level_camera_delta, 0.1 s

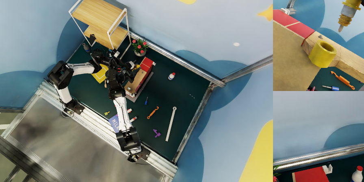R 8 711 300, 76 8 64, 64 -1 -77, 22. L -87 820 344, 94 -1 -34, -30 -47 -83, 39. Camera 1007, 1 98 21, 100 -1 0

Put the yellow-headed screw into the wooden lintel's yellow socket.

R485489507510498497478 L504501498500502500501
